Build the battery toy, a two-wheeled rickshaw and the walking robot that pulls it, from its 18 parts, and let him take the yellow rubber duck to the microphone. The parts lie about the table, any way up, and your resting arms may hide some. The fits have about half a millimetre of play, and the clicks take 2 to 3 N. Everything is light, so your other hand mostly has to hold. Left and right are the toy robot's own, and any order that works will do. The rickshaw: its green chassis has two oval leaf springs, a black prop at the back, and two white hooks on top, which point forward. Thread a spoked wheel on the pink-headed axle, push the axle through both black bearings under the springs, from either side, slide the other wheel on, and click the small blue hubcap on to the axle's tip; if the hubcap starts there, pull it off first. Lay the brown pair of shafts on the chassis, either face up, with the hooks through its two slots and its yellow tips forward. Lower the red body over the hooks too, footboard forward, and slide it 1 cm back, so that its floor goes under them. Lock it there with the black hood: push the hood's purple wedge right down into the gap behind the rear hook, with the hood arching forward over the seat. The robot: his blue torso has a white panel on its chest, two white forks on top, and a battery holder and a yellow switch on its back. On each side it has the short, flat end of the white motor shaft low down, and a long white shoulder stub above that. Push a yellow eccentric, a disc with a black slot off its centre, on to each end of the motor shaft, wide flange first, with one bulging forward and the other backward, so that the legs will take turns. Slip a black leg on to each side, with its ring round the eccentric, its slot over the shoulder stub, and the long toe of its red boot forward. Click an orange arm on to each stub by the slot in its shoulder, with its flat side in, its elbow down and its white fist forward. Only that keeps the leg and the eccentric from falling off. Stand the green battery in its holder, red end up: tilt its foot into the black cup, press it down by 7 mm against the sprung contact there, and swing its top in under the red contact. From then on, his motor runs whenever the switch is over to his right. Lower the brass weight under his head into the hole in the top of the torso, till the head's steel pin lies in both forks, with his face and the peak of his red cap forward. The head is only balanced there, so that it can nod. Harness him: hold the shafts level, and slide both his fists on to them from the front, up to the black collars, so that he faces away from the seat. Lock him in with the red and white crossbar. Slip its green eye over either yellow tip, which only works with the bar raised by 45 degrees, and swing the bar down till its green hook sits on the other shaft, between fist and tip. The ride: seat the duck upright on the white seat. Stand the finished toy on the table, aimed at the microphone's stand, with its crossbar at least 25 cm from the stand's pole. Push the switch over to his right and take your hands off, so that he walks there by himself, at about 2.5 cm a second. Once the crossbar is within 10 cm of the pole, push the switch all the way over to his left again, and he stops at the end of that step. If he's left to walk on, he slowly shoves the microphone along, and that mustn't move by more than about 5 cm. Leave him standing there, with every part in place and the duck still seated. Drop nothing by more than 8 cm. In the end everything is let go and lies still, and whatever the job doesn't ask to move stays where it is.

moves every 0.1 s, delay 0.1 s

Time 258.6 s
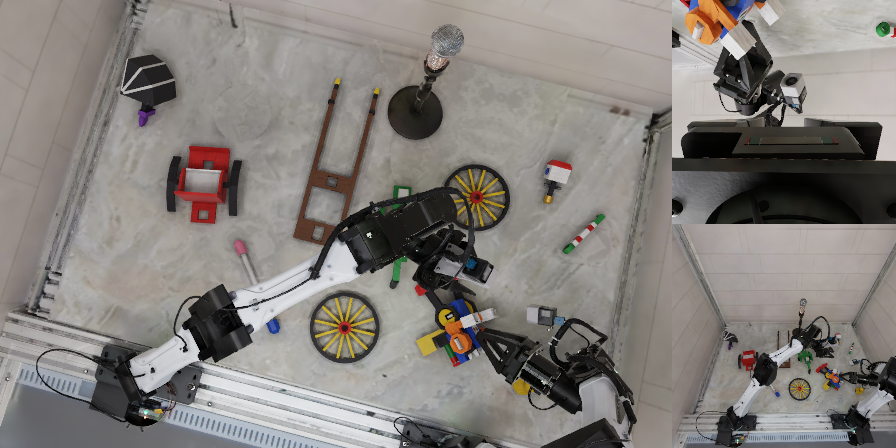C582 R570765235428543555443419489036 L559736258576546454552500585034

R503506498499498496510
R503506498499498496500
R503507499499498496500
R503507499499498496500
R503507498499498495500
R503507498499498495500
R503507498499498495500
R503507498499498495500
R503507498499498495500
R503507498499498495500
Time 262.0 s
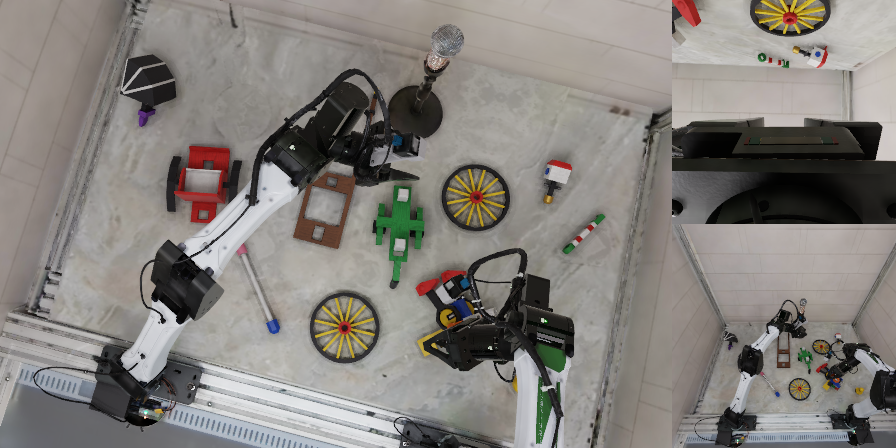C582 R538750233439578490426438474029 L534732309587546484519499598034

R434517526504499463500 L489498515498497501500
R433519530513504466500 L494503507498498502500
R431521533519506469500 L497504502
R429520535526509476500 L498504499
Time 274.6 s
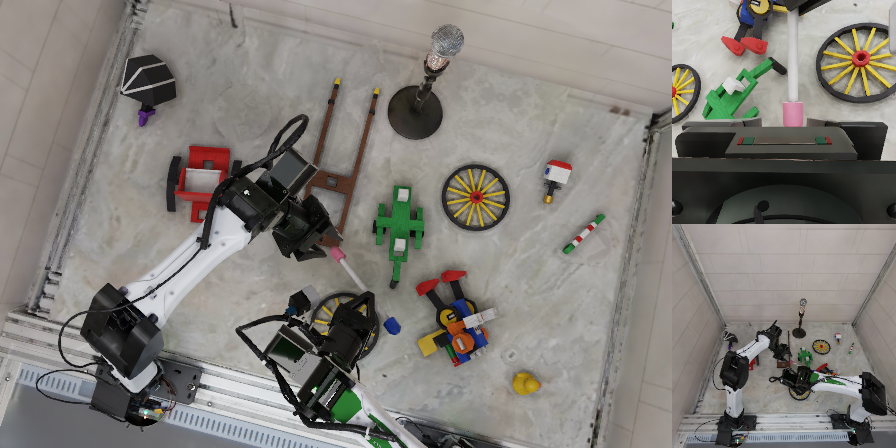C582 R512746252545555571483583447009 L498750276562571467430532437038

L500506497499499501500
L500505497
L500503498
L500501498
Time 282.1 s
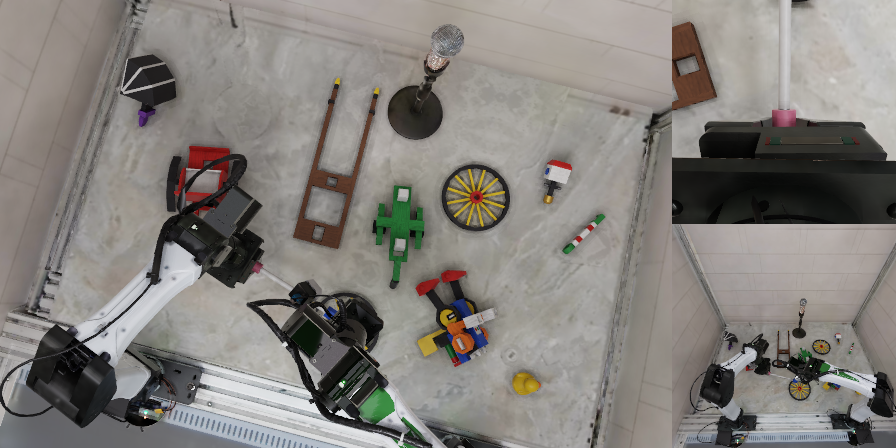C582 R506746248512589544437541434027 L458764268530594486448503414019

R459512505496483550506 L445498504502482502490
R456506507502480551506 L452498502502485502490
R454500509508477551506 L462498499502490502490
R453495510513474551500 L470497498502494502490
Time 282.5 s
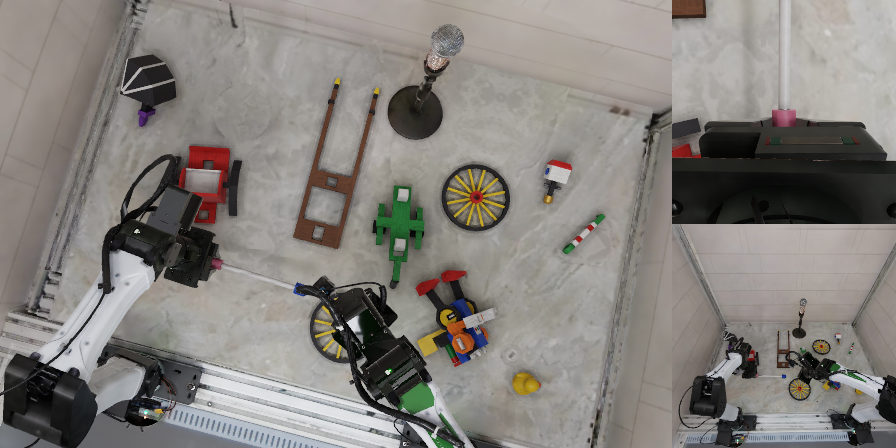C582 R504754248478591537430512430033 L442764269531595492468502405019

R453489512519472550500 L481496498502498502490
R455485513524470549500 L488497497
R458482512528470544505 L492497496501502502490
R462481510530469540505 L493496496501502502490
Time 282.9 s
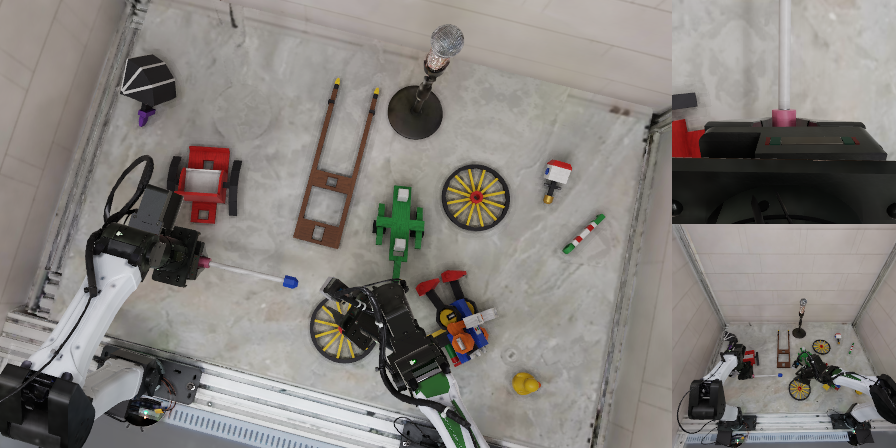C582 R498762250435567535443487419036 L436765270532595495475503403019

R463477508531472534500 L493496496
R463474507530475529500 L493496496
R465473504525481521500 L493496496
R468475502519486515500 L493496496
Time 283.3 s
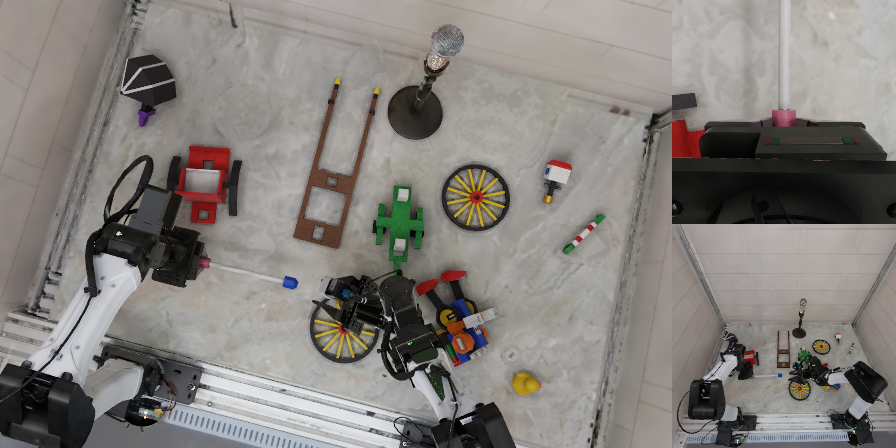C582 R491766254414541531462490408040 L436765270532595495474503403019

R476475499514490511500 L494496496
R482478498511492509500 L494496496
R490483497507493507500 L494497496
R492487495505494505500 L494498496
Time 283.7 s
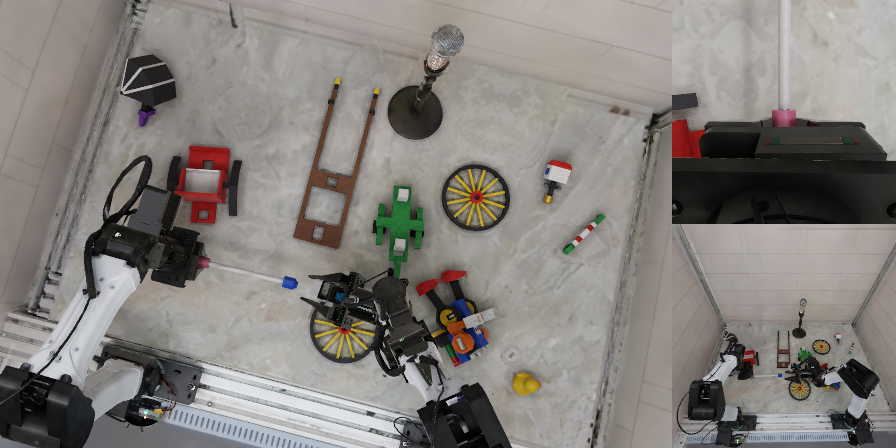C582 R486763256410532531467497406040 L435764270532595495474504404019

R493490494504493504500 L494498496
R493490494504494504500 L494498496
R493490494504494504500 L494498496
R493490494504494504500 L495498497
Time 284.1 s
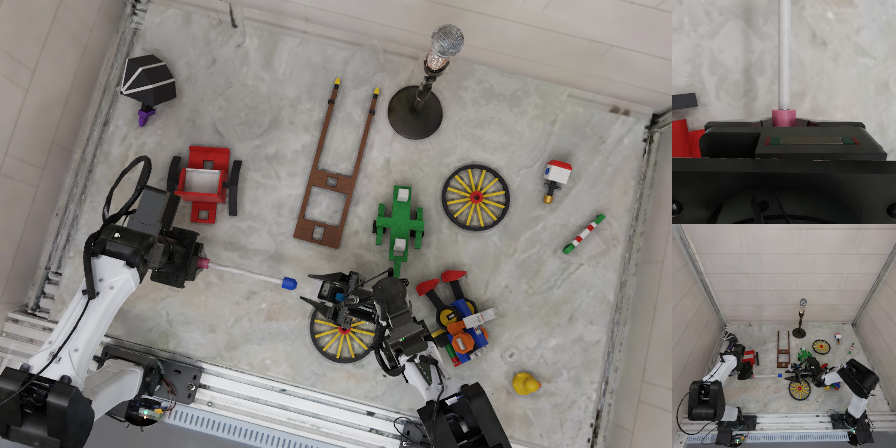C582 R486762256410531531467498406040 L435764270532595495474504404019

R493490494504494504500 L497499498
R493490494504494504500
R494492495503494504500
R496495496502496503500
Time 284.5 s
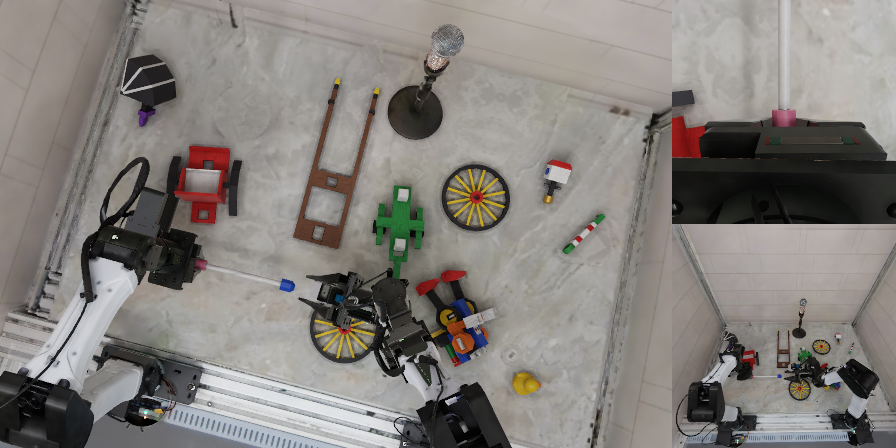C582 R485761255409529529469499405040 L434763269531595495473504404019

R498497498501497501500
R499499499
hold
hold
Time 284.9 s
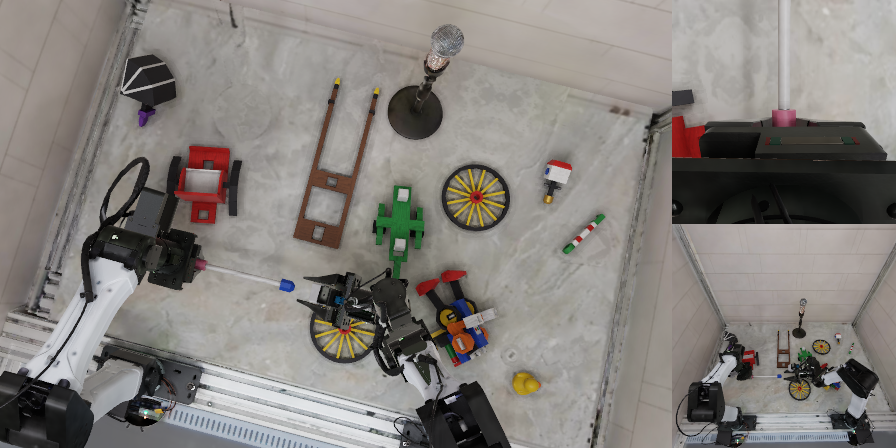C582 R485760255408527527472500404040 L434763269531595495473504404019

hold
hold
hold
hold
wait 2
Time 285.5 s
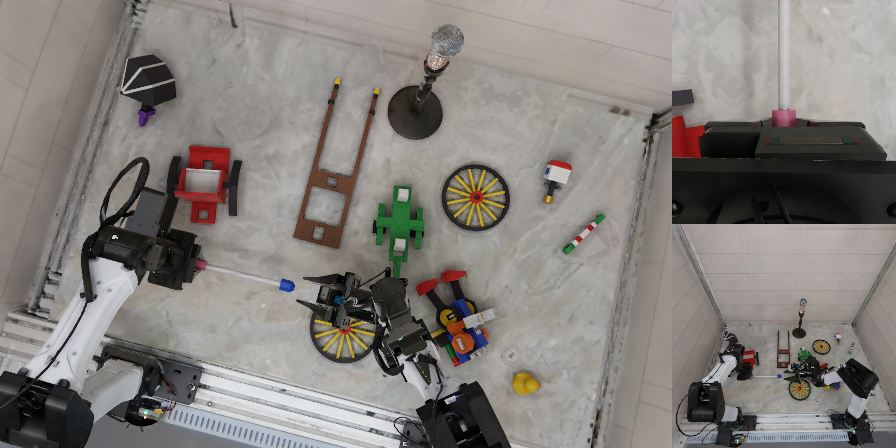C582 R484760254407527527472499404040 L434763269530595495473504404019

hold
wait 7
R495501502500500502500
R490501503
R489502503501500503500
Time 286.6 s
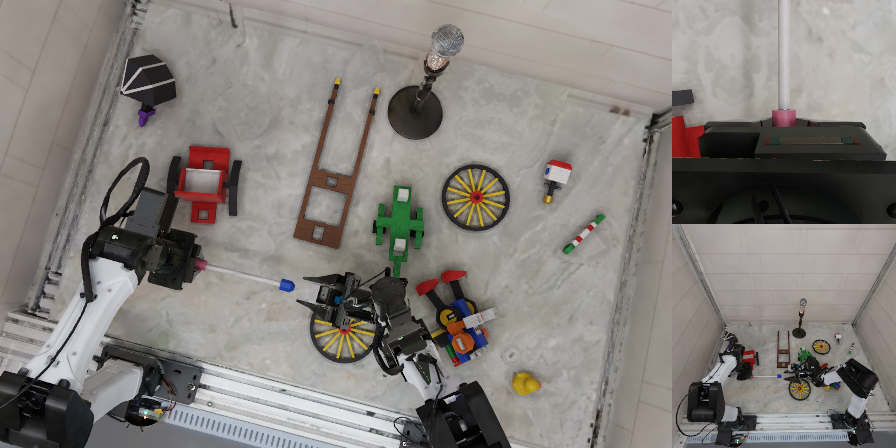C582 R484760255407527526473500404040 L434763269530595495473504404019

R489500502
R490499504
R490498505
R490499506
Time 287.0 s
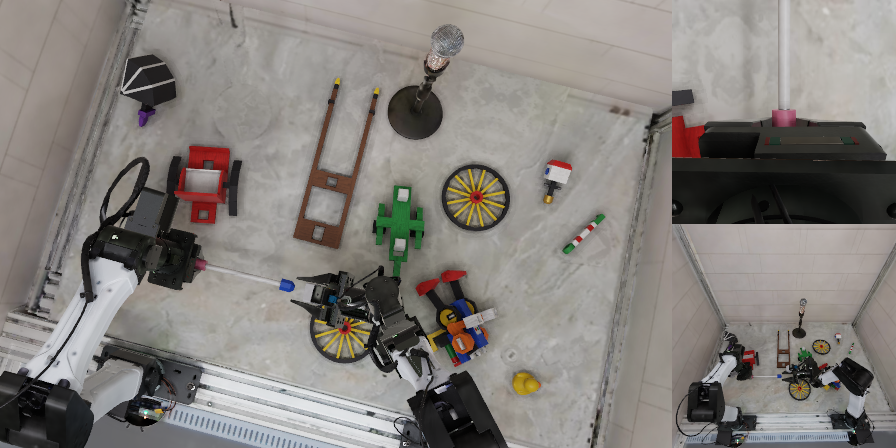C582 R481761255406525525475500403040 L434763269530595495473504404019

R491501505
R492502505
R494502504
R496501504
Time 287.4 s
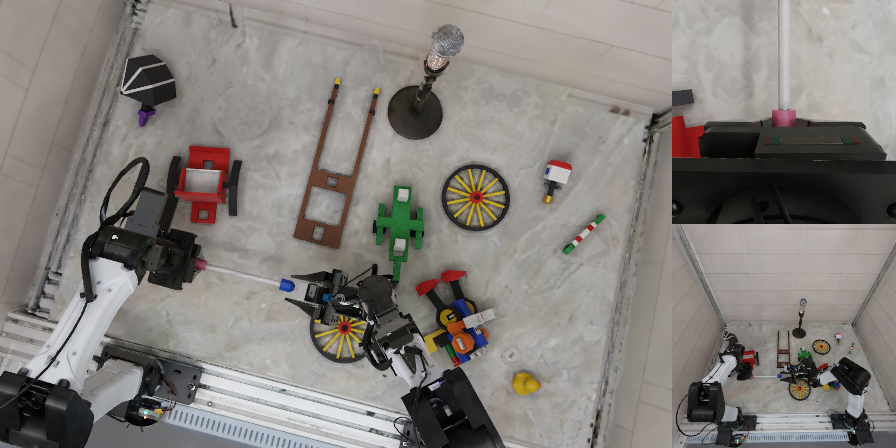C582 R478761255406525524475500403040 L434763269530595495473504404019

R498501504
R499500503
R499500503
R499501503
R499501503
R499500502
R499500503
R499500503
R499500503
R499501502
R499500502
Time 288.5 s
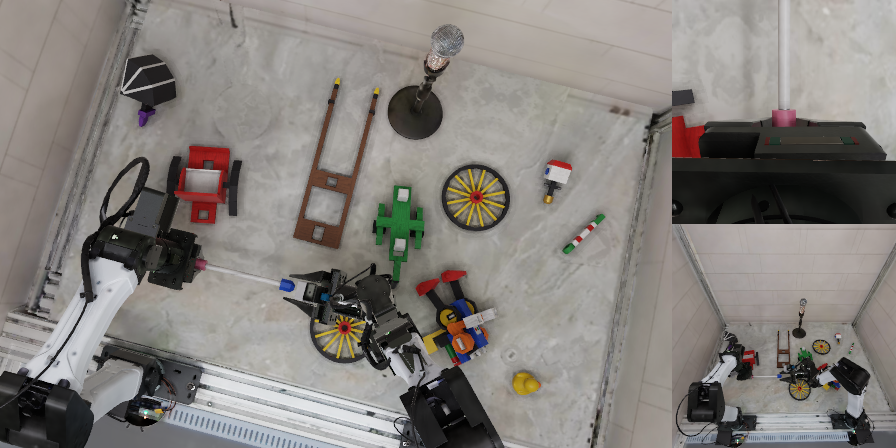C582 R478762256406525525474500403040 L434763269530595495473504404019

R499501502
hold
hold
R499501501500501500470
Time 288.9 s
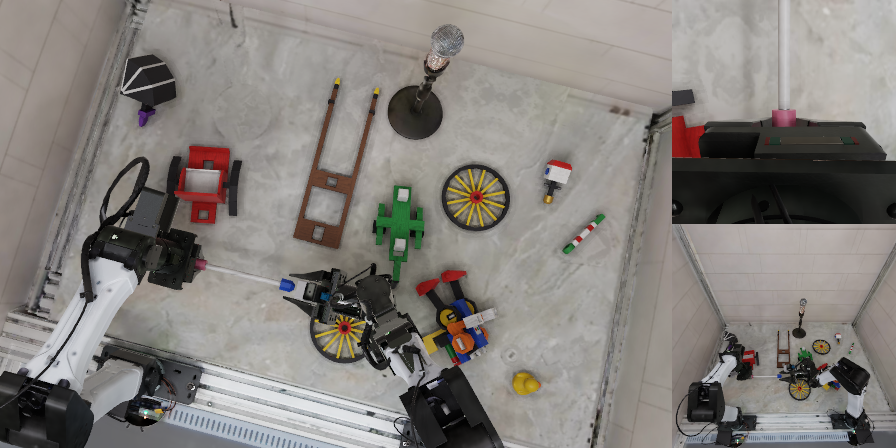C582 R478761256407525526474500404040 L434763269530595495473504404019

R499501501500501500470
R499501501500501500484
R499500501500501500490
R500500501500501500490
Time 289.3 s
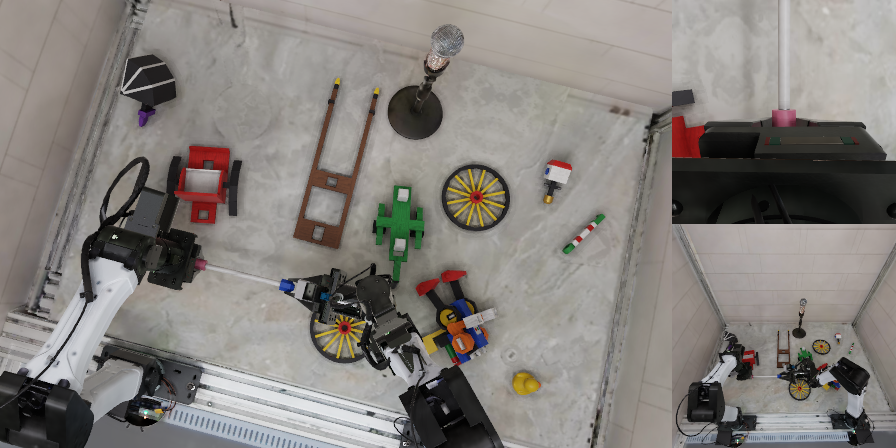C582 R478762256407525526473500404021 L434763269530595495473504404019

R500500501499501500490
R500500501
R500500501
R499500500
hold
R503500500 L497500501
R507500499 L494500502
R510500498500500499490 L494500502
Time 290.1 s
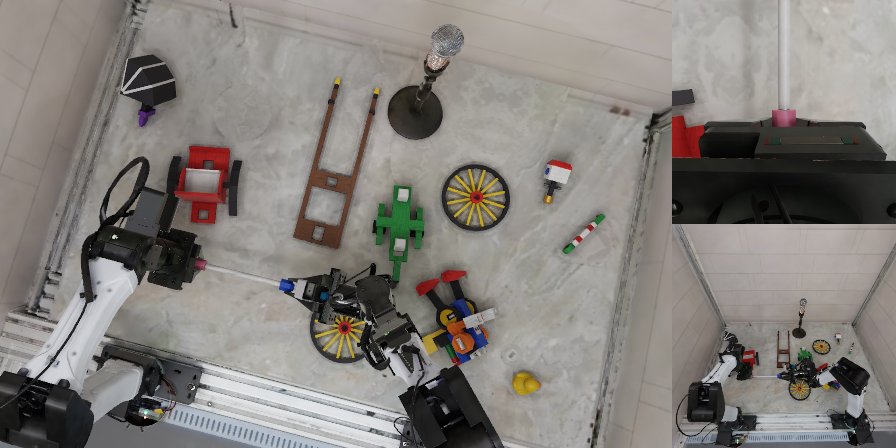C582 R478762256407525526473500404021 L434763269530595495473504404019

R512501496 L495500501
R512501495 L497500501
R512500493500499498490
R512498493
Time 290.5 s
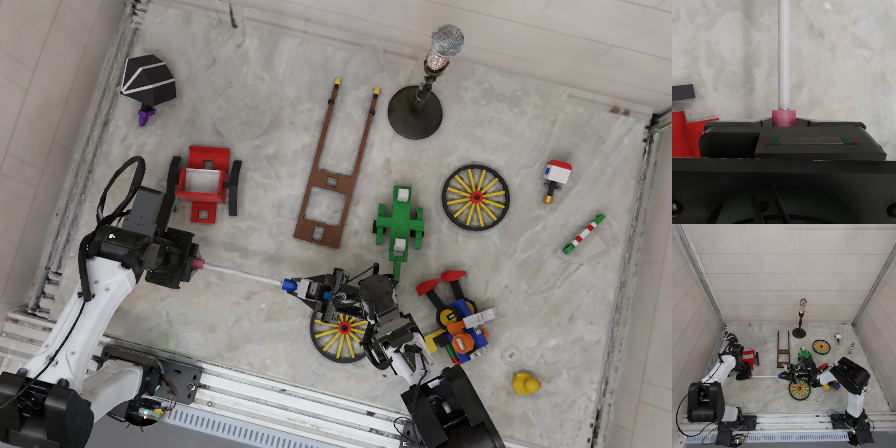C582 R479762256407525526473499404021 L433763269530595496474504404019

R511498493
R512497493
R512498492501499498490
R511497491
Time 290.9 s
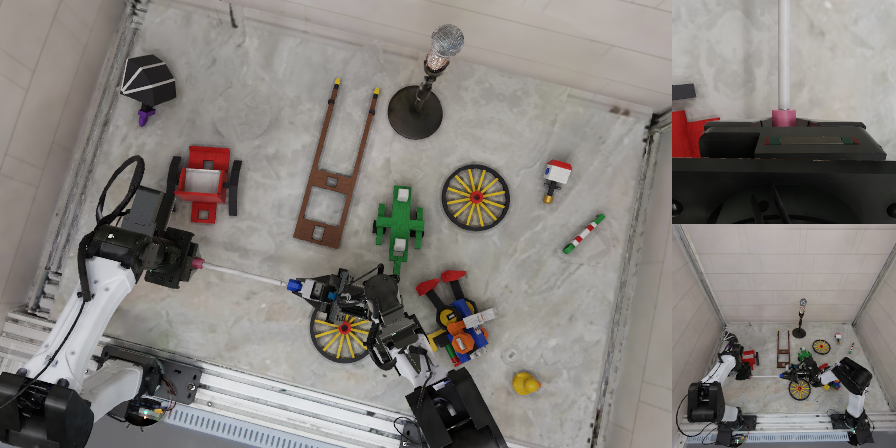C582 R482763256407527527472499404021 L433763270530595496473504404019

R508496492
R506496493
R505498494
R505498494
